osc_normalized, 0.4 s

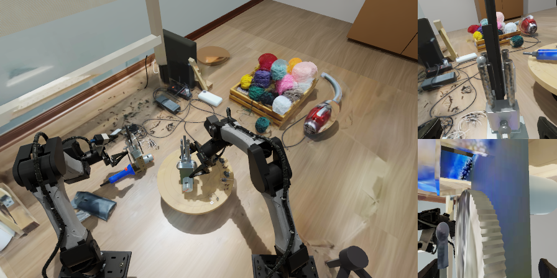R 326 34 116, -41 77 -48, -88 -47 -1, 92. L 444 331 81, 63 -77 -9, -77 -61 -17, 93. Camera -116 -35 838, 63 -1 -78, 2 -100 3

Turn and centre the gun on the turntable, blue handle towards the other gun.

[0.043, -0.101, 0.012, -0.039, -0.007, 0.008, -1.00, -0.154, 0.087, 0.268, 0.028, -0.097, 0.072, -1.00]
